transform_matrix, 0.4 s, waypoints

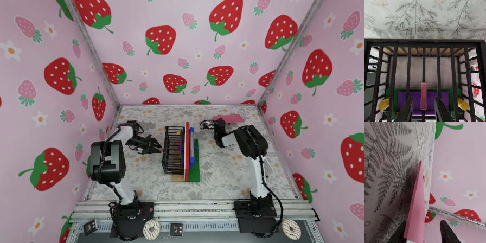R 546 -222 43, 91 -29 -31, 33 2 94, 40. L 288 187 121, -4 -79 -61, 100 -5 0, 26. Camera -117 65 878, 62 -1 -78, -1 -100 0
right matrix: 0.269 0.328 0.905 0.546 0.957 0.017 -0.290 -0.222 -0.110 0.944 -0.310 0.043; gripper: 0.040
left matrix: 0.034 0.999 -0.036 0.288 0.612 -0.049 -0.790 0.187 -0.790 0.005 -0.613 0.121; gripper: 0.026

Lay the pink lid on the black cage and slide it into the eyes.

right matrix: 0.241 0.333 0.912 0.549 0.963 0.032 -0.266 -0.219 -0.118 0.942 -0.313 0.040
left matrix: 0.020 0.999 -0.032 0.287 0.617 -0.037 -0.786 0.198 -0.787 -0.004 -0.618 0.127
